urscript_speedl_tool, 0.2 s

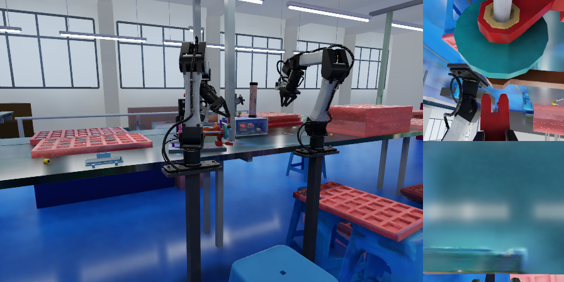R 398 69 1462, -20 90 39, 90 1 44, 22. L 74 108 1256, 69 72 1, -15 13 98, 15. Camera 288, 0 18 98, 100 0 0

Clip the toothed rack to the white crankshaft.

speedl(in_tool([0.000, 0.000, 0.000, 0.00, 0.00, 0.00]), a=5) # right
rq_move(195) # right
speedl(in_tool([0.021, -0.006, 0.019, 0.00, 0.00, 0.00]), a=5) # left
rq_move(255) # left
